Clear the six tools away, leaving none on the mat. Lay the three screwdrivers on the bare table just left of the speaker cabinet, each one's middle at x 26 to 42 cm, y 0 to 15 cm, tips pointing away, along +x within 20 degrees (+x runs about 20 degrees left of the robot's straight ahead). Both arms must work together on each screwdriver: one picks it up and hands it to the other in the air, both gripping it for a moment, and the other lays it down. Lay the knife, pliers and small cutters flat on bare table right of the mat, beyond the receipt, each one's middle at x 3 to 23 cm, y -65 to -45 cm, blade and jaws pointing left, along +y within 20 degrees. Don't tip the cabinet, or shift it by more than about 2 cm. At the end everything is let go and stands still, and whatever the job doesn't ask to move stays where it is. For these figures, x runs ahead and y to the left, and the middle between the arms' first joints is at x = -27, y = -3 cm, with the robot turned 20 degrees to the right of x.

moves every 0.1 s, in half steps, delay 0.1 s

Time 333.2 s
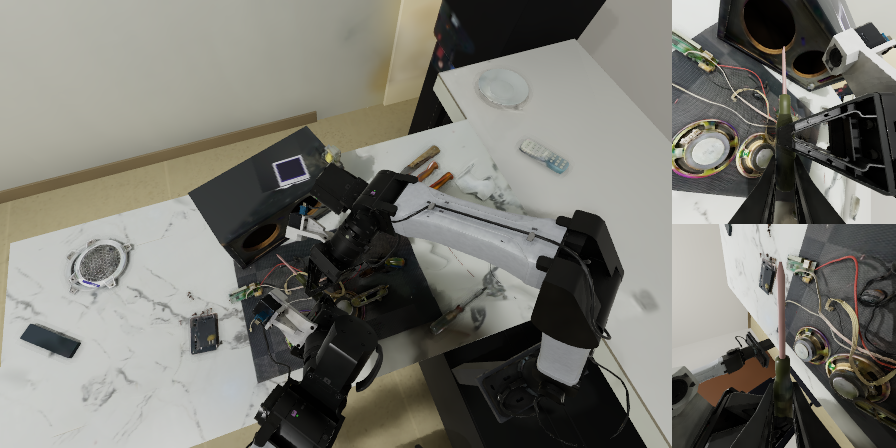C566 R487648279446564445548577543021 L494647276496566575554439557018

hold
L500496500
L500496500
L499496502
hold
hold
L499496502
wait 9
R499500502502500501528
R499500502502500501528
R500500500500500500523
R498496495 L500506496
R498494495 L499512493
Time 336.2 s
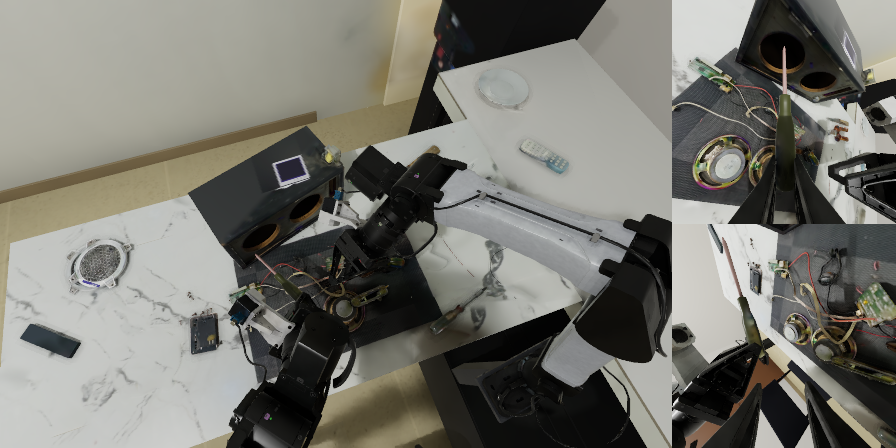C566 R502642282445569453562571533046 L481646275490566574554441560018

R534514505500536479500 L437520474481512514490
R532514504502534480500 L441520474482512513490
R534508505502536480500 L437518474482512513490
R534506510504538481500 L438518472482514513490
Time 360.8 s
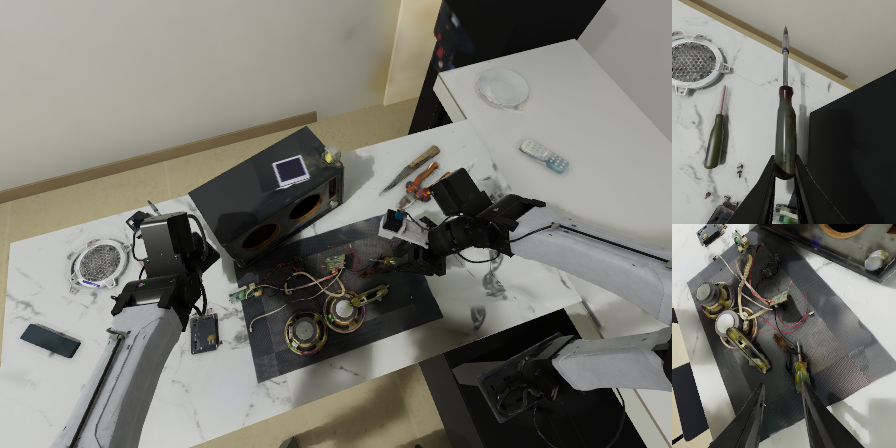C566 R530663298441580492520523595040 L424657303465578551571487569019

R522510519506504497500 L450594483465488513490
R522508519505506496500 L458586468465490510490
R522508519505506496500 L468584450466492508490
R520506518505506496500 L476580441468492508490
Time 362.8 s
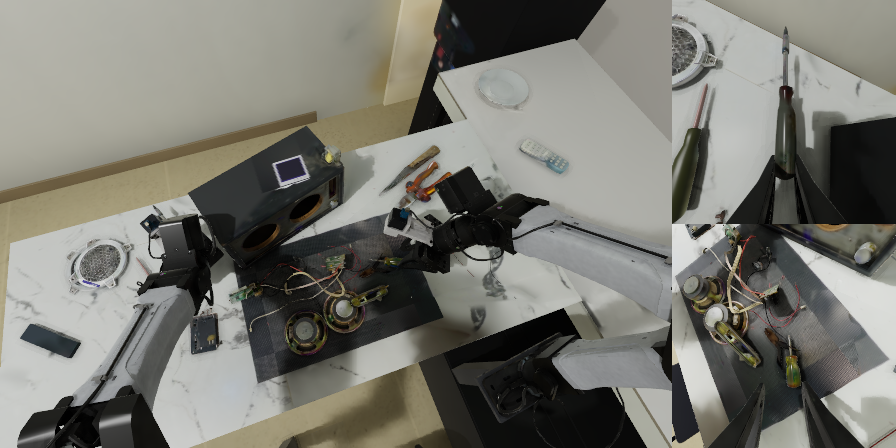C566 R533664300442581495522521595040 L419675305460579546569494572019

L493528459478496502490
L499514472486498501490
L504506484491500500490
L505502491
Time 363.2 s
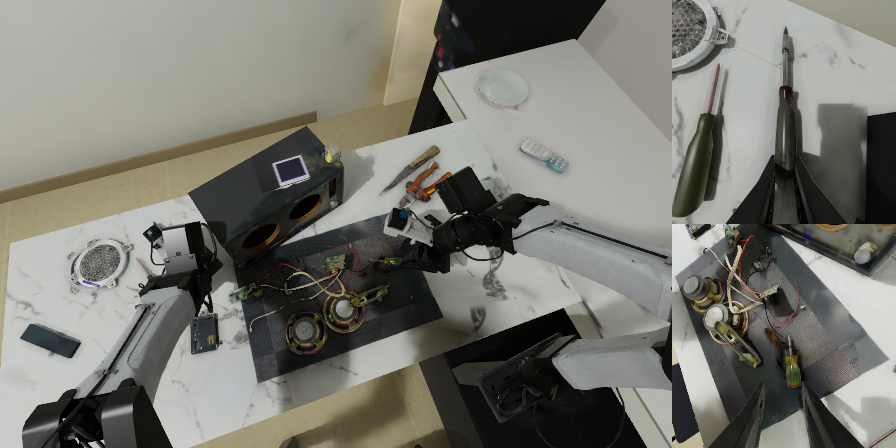C566 R533664300442581495522521595040 L418678300458582538568501573019

L504500497
L504498500
L504498500
L504498500
L504498500
L504498500
hold
R500518504500492500500 L502498501501500498518
R500536509500486500500 L502496501501500498518
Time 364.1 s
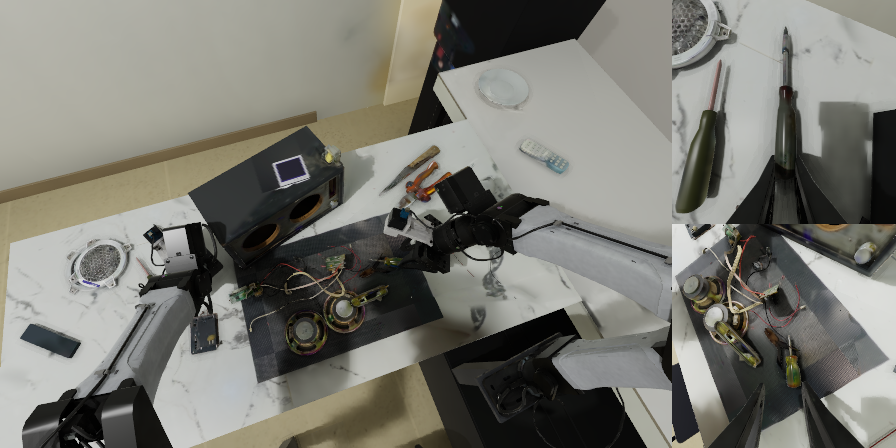C566 R533664300442581495521521595040 L418678300458583537568502573020

R499562511500486500500 L502496501501500498516
R496580507500488500500 L503496504
R495574502501490503500 L503480504
R496566495499492502500 L501462503
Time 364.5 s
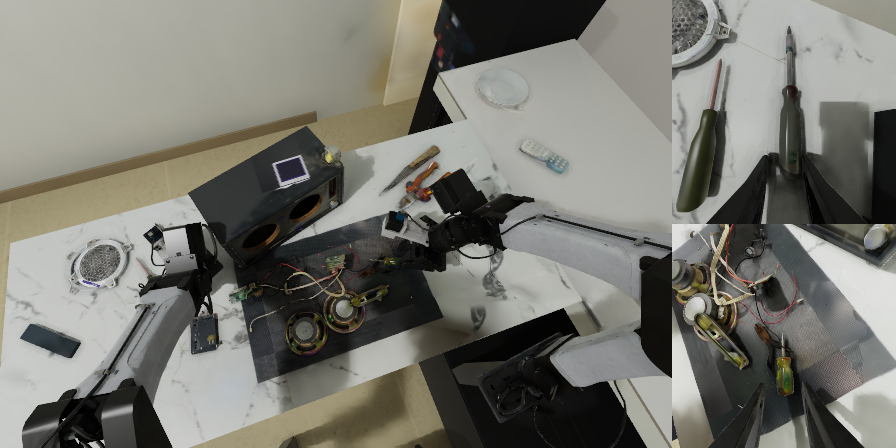C566 R533674302443582493518520596040 L418678299458583536568502573036

R496546495498494503500 L501448503
R497532494 L501438507
R499524490 L499434513506500501500
R502524488495496502500 L499442518508500502500
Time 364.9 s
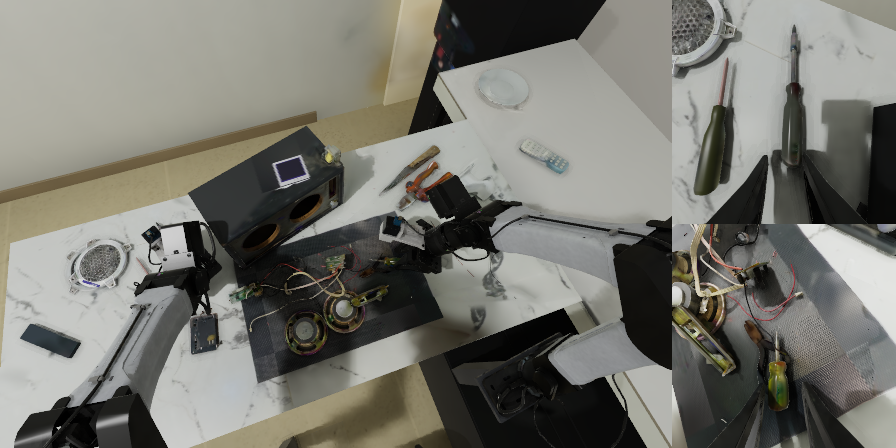C566 R532676303442581495517518597040 L418675298459584534568504573036

R503522486493496501500 L498450515508500502500
R504522484493496501500 L498454512508500502500
R505522482492496498500 L496452511508500502500
R505522482492496498500 L496446516511500501500
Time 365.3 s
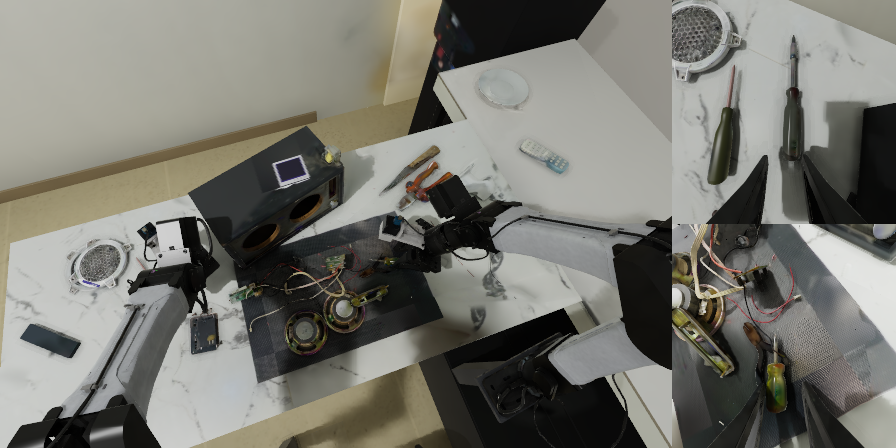C566 R532676304441581495516518597040 L418672297459585533568504573036

R505522482492496498500 L496446519511500501500
R505520482492496498500 L496452519511500501500
R505518482492496498500 L496460519511500501500
R505516482492498498460 L497466517511500501500
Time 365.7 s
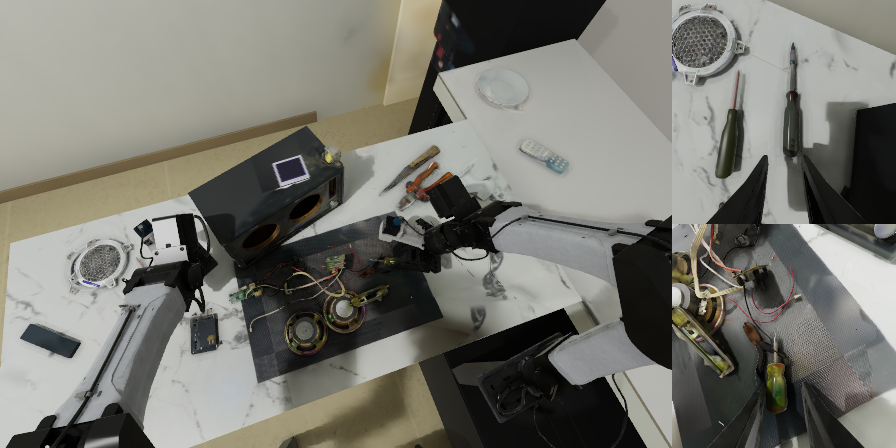C566 R532677303442581494516518597040 L418670298459585534568504573036

R503512486494498499460 L497466517511500501500
R503508490496498500481 L499466518511500501500
R502506492496498500482 L497466517511500501500
R502506492496498500482 L497470517511500501500
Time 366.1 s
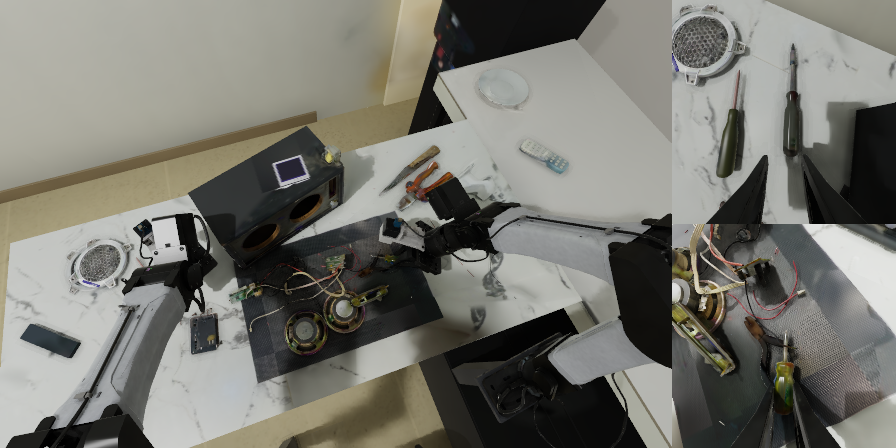C566 R533677303442581493515519597019 L418668298459584534568504573036

R502506492 L497478514506500501500
R504506493 L500490509
R503506495 L500498504
R503506495 L501506498
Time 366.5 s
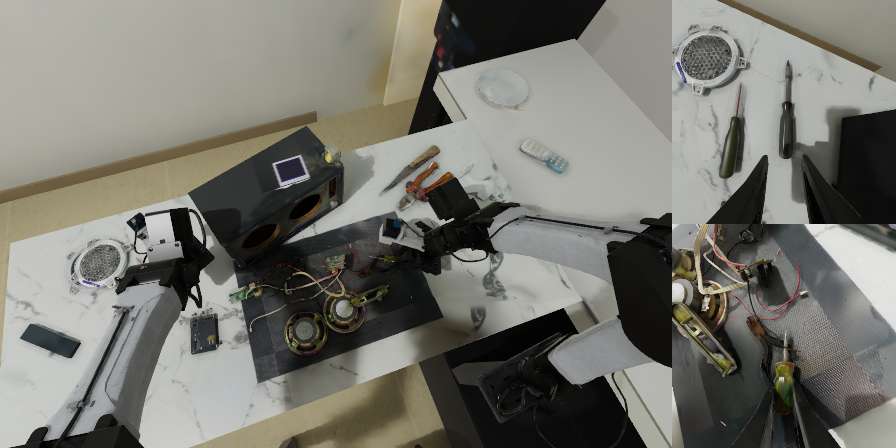C566 R532677302441580492515520597019 L418664300458583538568501573036

R502506497 L501508498
R504504497 L501508498
R504506497 L499508497
R504504497 L499508497
R504504497 L501508498
R503504499 L501508498
R503504499 L501508498
R503504499 L499508497
R503504499 L501508498
R503504499 L501506498
R503504499 L501506498
R503504499 L499506497
R503504499 L498506499
R503504499 L501506498
R503504499 L501506498
R503504499 L501506498
R503504499 L498506499
R503504499 L498506499
R503504499 L500504500
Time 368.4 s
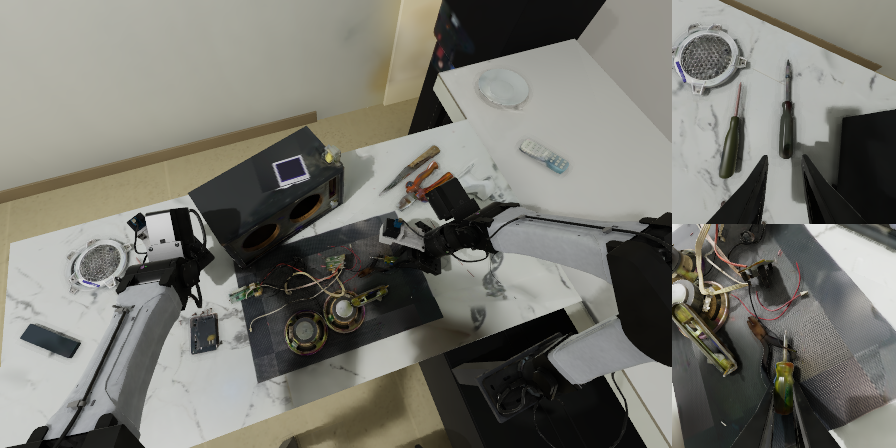C566 R532677302441580492514520597019 L418665300458583537568502573036

R503504499
R504504500
R504504500
R520498497 L509492489503500495500
R535490494 L516484475506498490500
R546466491 L531472456510496483500
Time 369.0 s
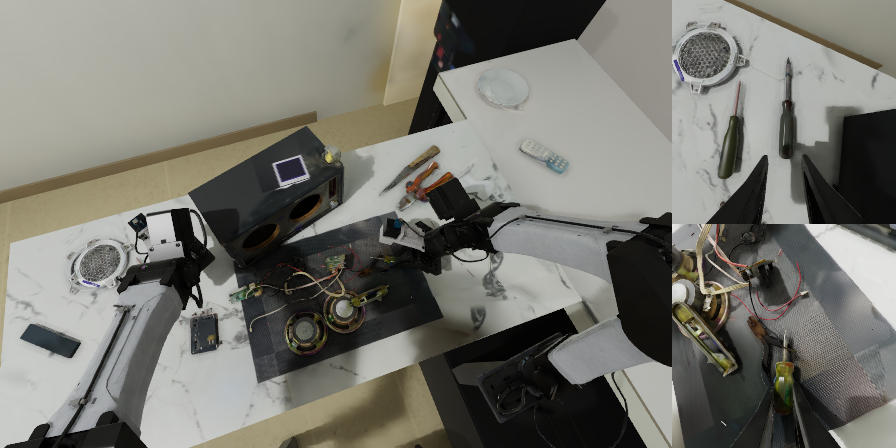C566 R534677302440580491514521597019 L419668297460585535568501573036

R553438491 L543448444515496477500
R529412489499502497490 L545426447524494474500
R497388496503500504490 L545424452524494474500
R478384506505500507490 L542440457520494477500
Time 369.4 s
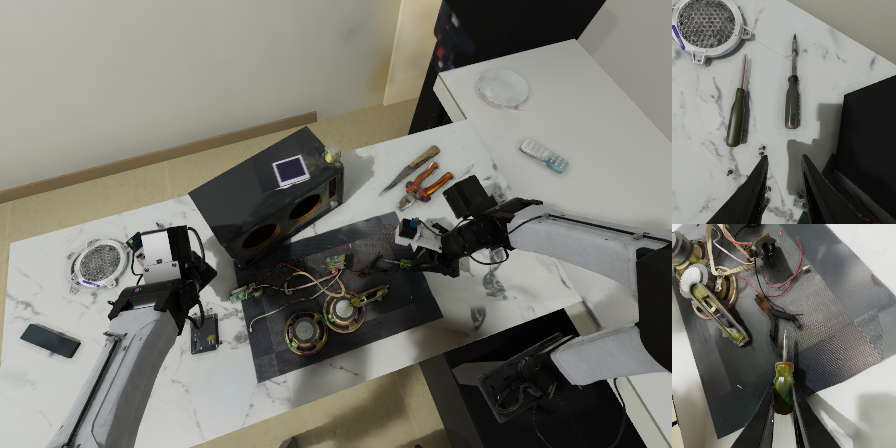C566 R541671299444582488517526595019 L424661290468586540566490575036

R452394501499504511490 L544456458515496477500
R433406488490510513490 L545462456514496476500
R421414481485512515490 L547460457514496476500
R410414484483516518490 L551454462515496474500
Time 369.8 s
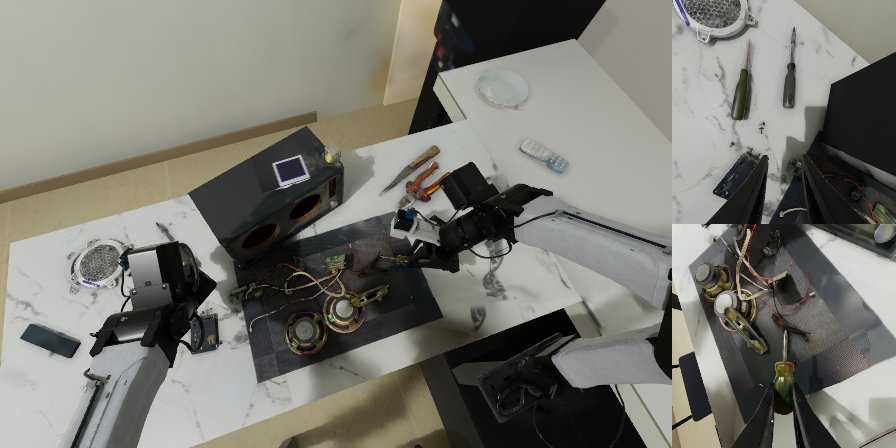C566 R534663296444581484518530594019 L430657283476587543562479576036

R404414488479518521490 L555452467515496474500
R399418488478518522490 L557456468514498476500
R396426486477518521490 L560460470514498476500
R394434485475518520490 L562462471514496476500
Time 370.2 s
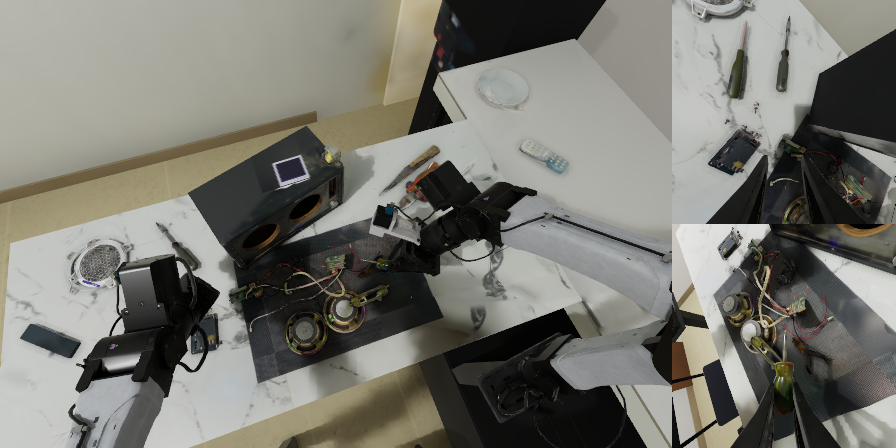C566 R523657292441578479523541588019 L437652279485586548557468576036

R390434487476518523490 L562462475514496476500
R387434490479518525490 L566462480514496476500
R382436489481518526490 L566462484513496473500
R382436489481518526490 L568462485512496475500
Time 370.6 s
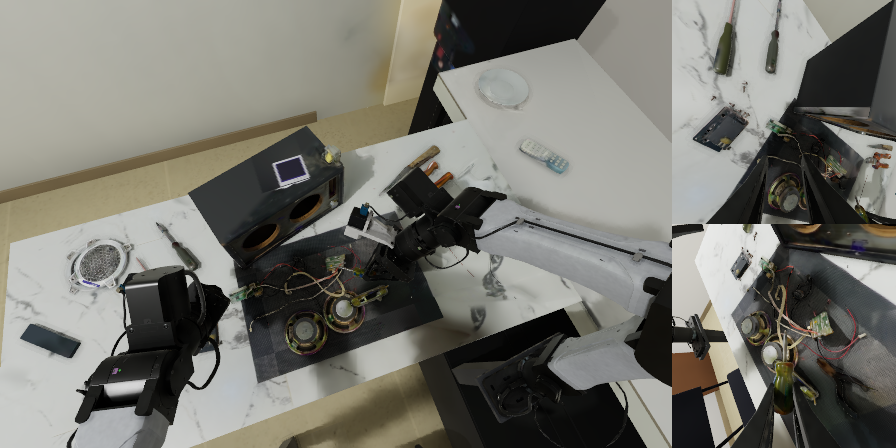C566 R508655287438573472530555578019 L447647276494584553551457574036

R380436490480518528490 L567464487512494475506
R378436489482518529490 L569464488512494475506
R378436489482516529490 L568464490512494475500
R381434491483514530490 L560466490514494476500
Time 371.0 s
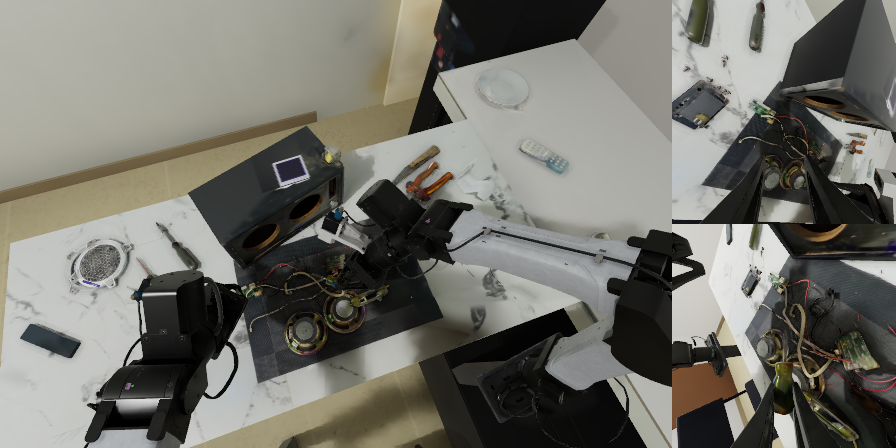C566 R497656283435569469534563570019 L456643276501583556545449573041

R388432495485514531490 L551468491512494479500
R401430497488512530490 L542470494512494482500
R411430499491510529490 L535470499513496484500
R420428499493508528490 L530470500512498486500
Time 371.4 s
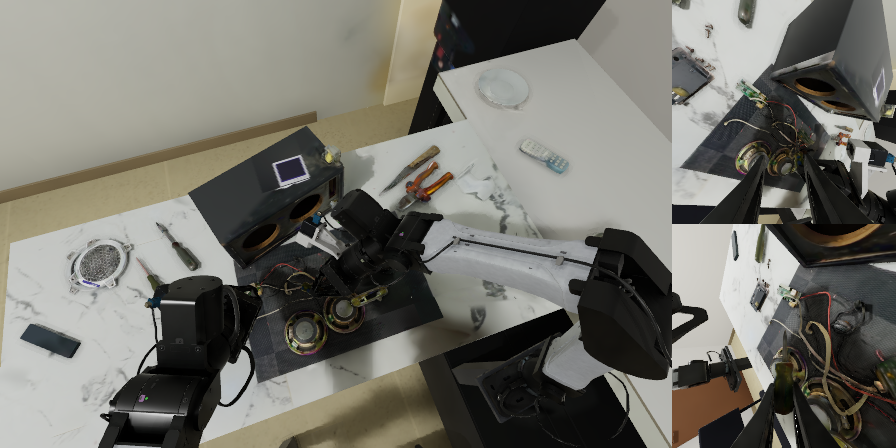C566 R486656281431565468537570561019 L463642275507581558539445574041

R428430501496506528490 L525470500513498489500
R436430501499504527490 L522472501512498491500
R442432502500502525490 L520470502513500493500
R443432503502500526490 L517472503513500493500
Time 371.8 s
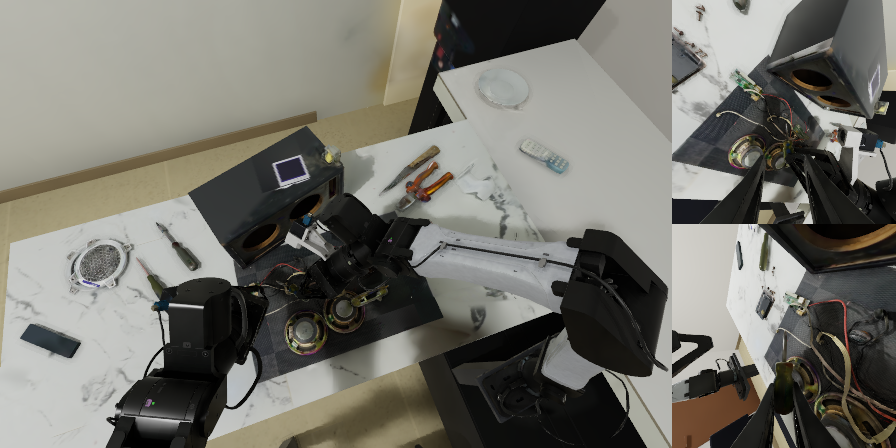C566 R481656279429562468538573556019 L465641274509581559536442574041

R446432502502500526490 L515472502513500493500
R444432501502500526490 L517472503513500493500
R449432501503500524490 L515474502512500495500
R453432502504498525490 L513476501512502495500
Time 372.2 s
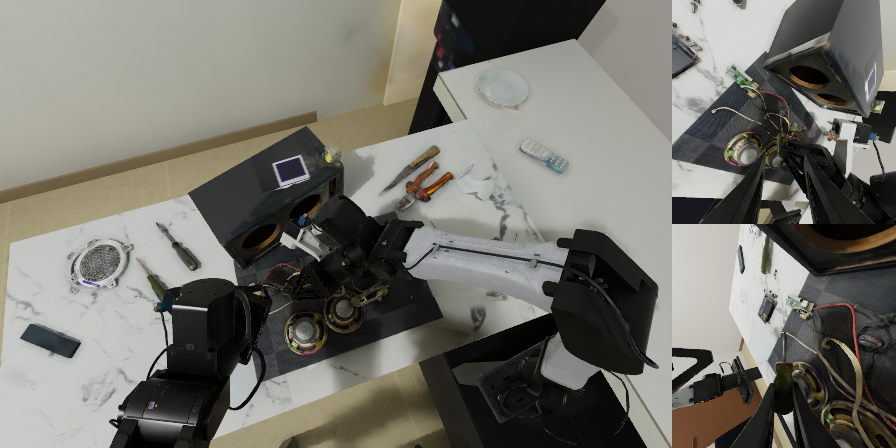C566 R478656279428561467539575554019 L467640275510580559534441573041

R459432504505498524490 L509476500511502497500
R463434505507498524490 L506476501511502497500
R465434506507498524490 L506476501511502497500
R466436504507498524490 L506476501511502497500
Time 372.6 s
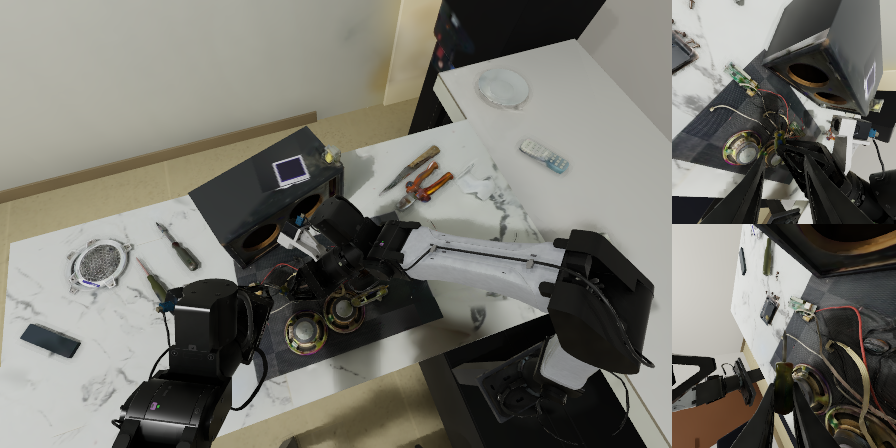C566 R476654279426559468537576554019 L467639275510579561534440572041

R470440504506498522490 L506480501508500498500
R478452502505498516490 L503488502
R488466500503498511490
R497478501
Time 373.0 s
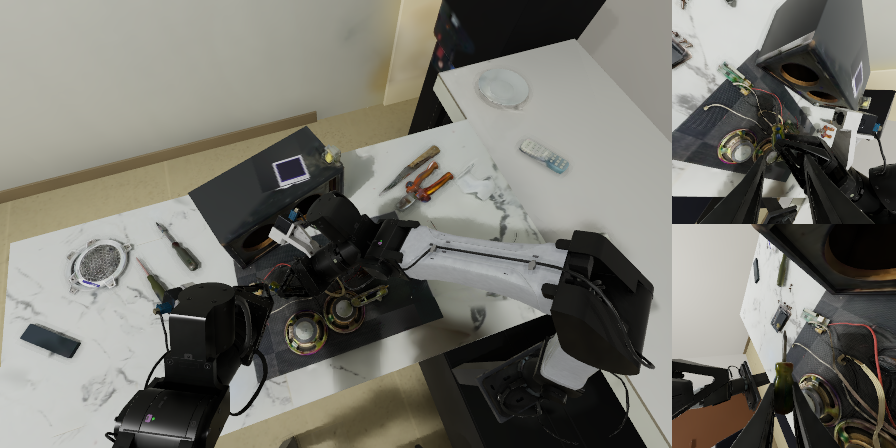C566 R473650280422554468531577555019 L468637275511577563533437571041

R502486501
R502488501
R502488501
R502492501
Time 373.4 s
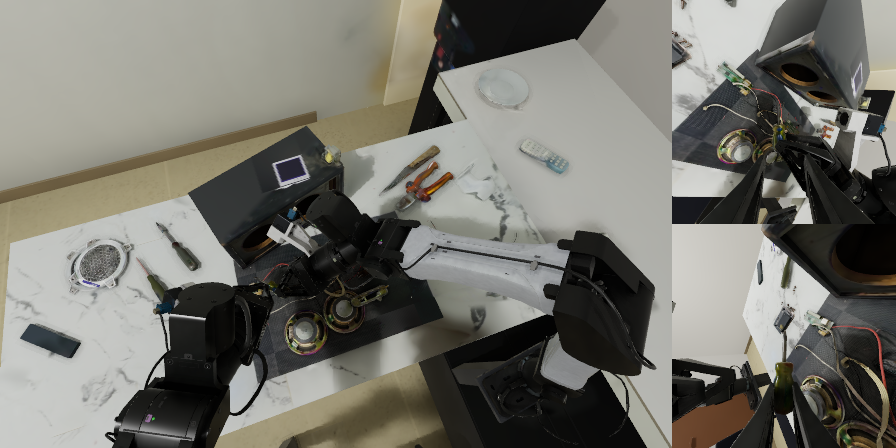C566 R473648279422553468530577556019 L468637275511577563533437571041

R502496501
hold
R502504501
R502504501
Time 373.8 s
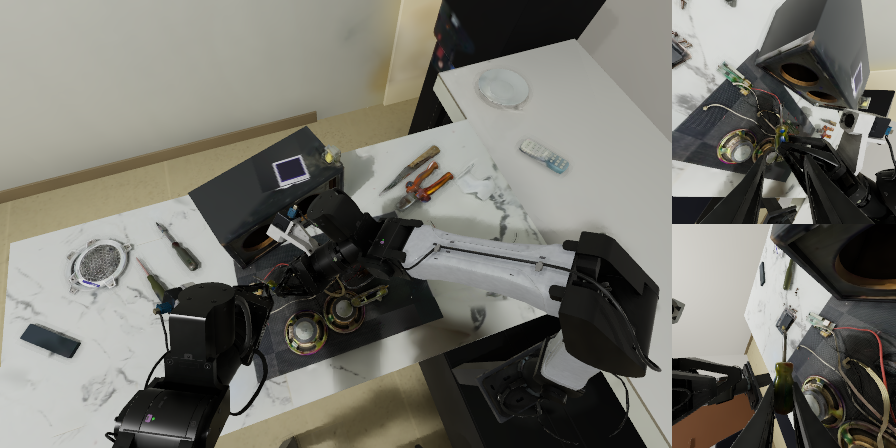C566 R473647279422553468530577556019 L468637275511577563533437571041

R502504501
R502504501
R502504501
R502504501
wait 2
L497518514
L494530527498498499500
L495536529
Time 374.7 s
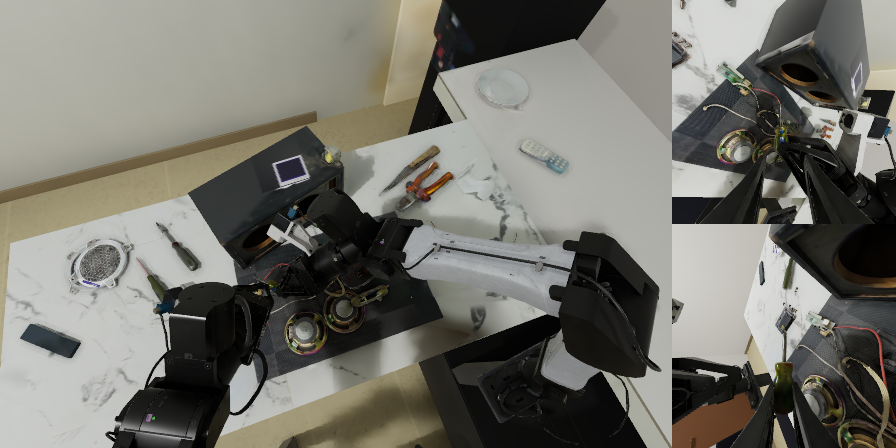C566 R473647279422553468530577556019 L468638276511577563533437571041

L495536529
L497528526
L496526523
L497528521
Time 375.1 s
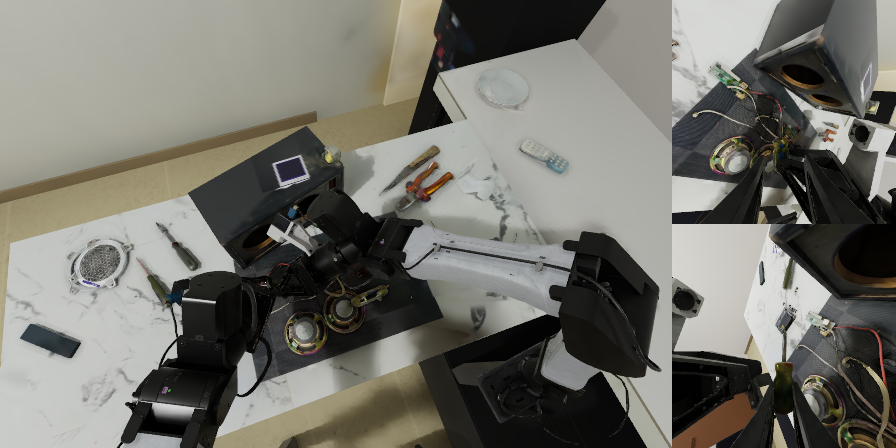C566 R473647279422553468530577556019 L468643280511577562533438571041

L497526517
L497520514
L496520511
L498522512
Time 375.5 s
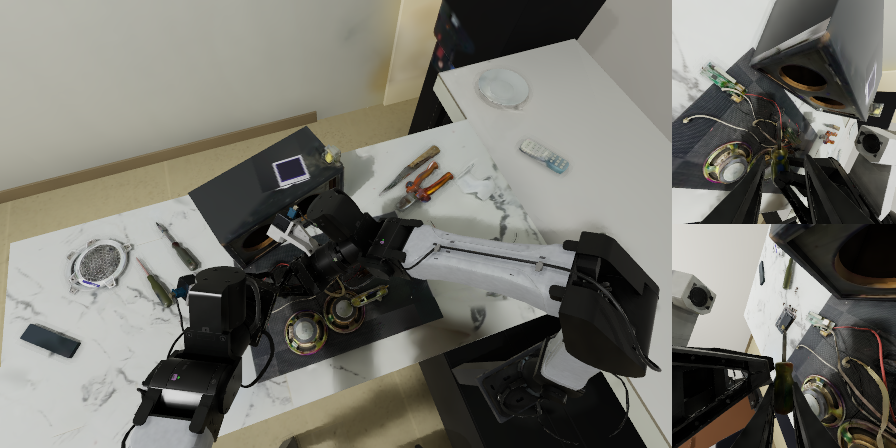C566 R473647279422553468530577556019 L468645282511577563533437571041

L498524512
L497522510
L495516504
L496512503
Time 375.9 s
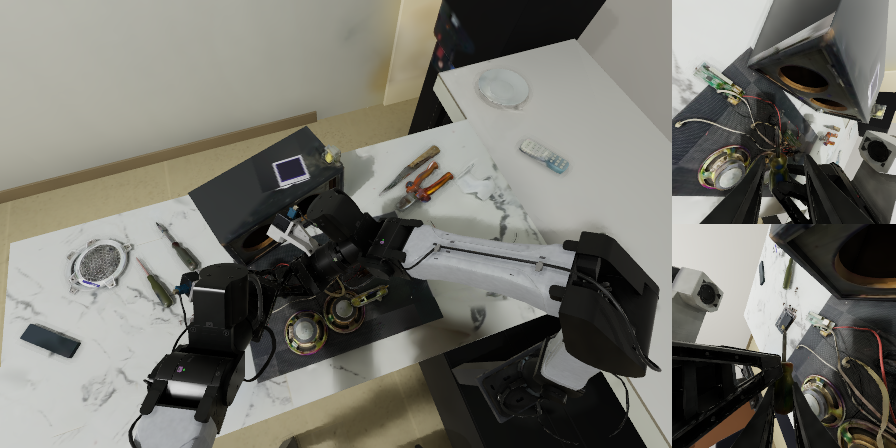C566 R473647279422553468530577556019 L469646283511577563533437571041

L496512500
L496514500
L496514500498498499460
L496512500498498499460
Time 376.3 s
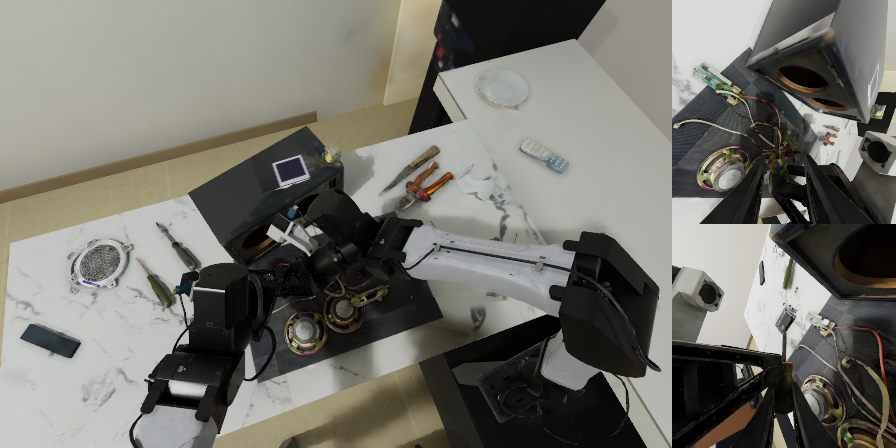C566 R473647280421553468530577556019 L468647283510578562533438572020

L498502503500500500481
R500500496 L501500503500500500483
R500500496 L499500502500500500483
R500500496 L499500502500500500483
R500500496
R498500495
R498500495
R499500497
R499500497
R499500497
R499500497
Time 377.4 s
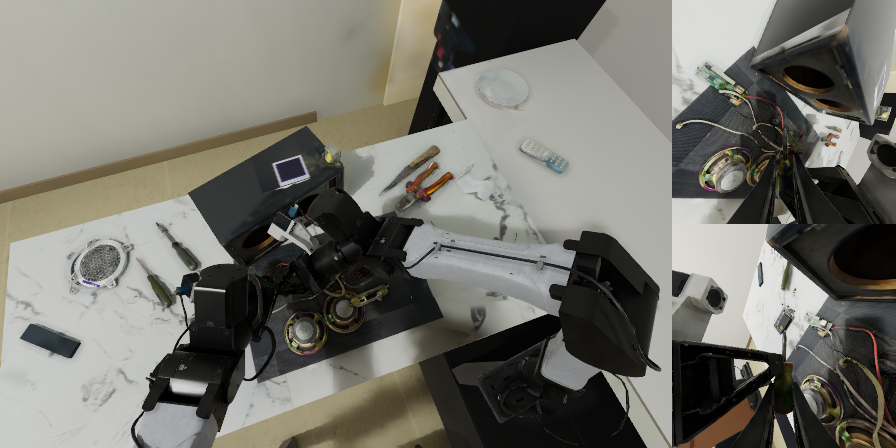C566 R473648280422554469531577556019 L468648283511578562532438571019

R499500497
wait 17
L499498502500500500514
L499498502500500500513
L499498502500500500511
R502504508 L502498497
R504506514502506497490 L504496497
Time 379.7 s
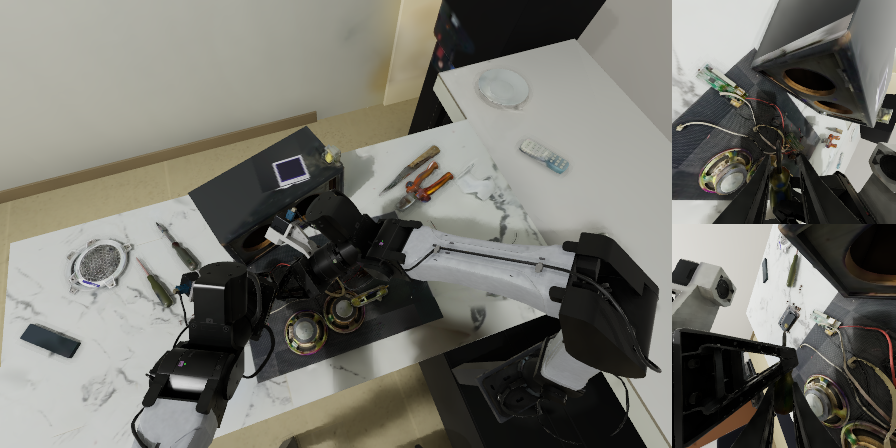C566 R473647278422552466528578556019 L468648284511578562532439572031

R504506514502506497490 L504496497
R502506513502506497490 L506500501
R502506513502506497490 L510504503
R502506513502506497490 L510508506
R503506511502506497490 L510510506
R502504505 L510510506
R503504504 L510510503
